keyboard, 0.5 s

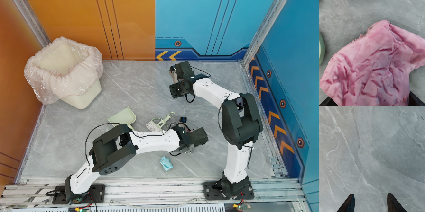R 97 762 571, -21 85 48, 91 0 41, 42. L 109 837 327, 6 91 42, 99 0 -15, 80. Camera 851, 2 85 53, 100 -2 0

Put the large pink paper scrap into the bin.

L> w1 x13
